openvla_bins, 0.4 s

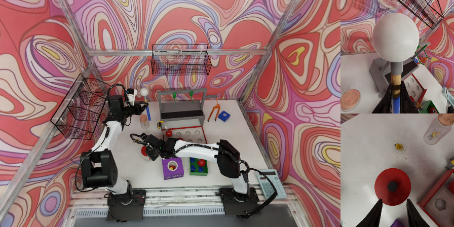R -115 218 829, -45 22 87, 63 -61 48, 39. L -147 -54 831, 67 -35 65, 71 7 -70, 13. Camera 891, -1 -64 -77

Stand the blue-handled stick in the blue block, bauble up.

128 129 129 127 128 128 108 128 128 128 128 128 128 0
